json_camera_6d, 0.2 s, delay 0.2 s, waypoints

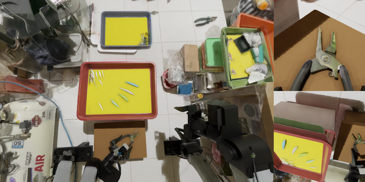R 173 119 503, -46 -6 89, 6 99 9, 92. L -67 311 712, 61 -48 63, 68 72 -11, 89. Camera 912, 3 -17 -98
{"right": {"position": [0.173, 0.119, 0.503], "rotation": [0.888, -0.092, 0.451, 0.057, 0.994, 0.092], "gripper": 0.092}, "left": {"position": [-0.067, 0.311, 0.712], "rotation": [0.400, -0.497, -0.770, 0.683, 0.722, -0.112], "gripper": 0.089}}

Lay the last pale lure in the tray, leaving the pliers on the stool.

{"right": {"position": [0.174, 0.121, 0.504], "rotation": [0.882, -0.098, 0.461, 0.065, 0.994, 0.088], "gripper": 0.092}, "left": {"position": [-0.065, 0.302, 0.662], "rotation": [0.408, -0.499, -0.764, 0.682, 0.723, -0.109], "gripper": 0.090}}
